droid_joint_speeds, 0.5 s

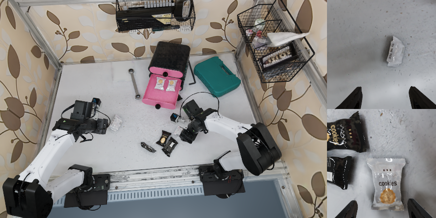R joints 29 75 35 -36 -9 -26, 193 -167 40, 14 26 -96, 83 -56 -3, 64. L joints -15 57 41 -46 0 0, 237 241 128, 46 -13 -88, -27 -96 0, 63. Camera -193 -37 969, 50 -3 -87, -8 -100 -1

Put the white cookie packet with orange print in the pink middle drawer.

[0.01, 0.11, -0.07, 0.19, 0.00, 0.00, 0.40, 0.00, 0.00, 0.00, 0.00, 0.00, 0.00, 0.29]
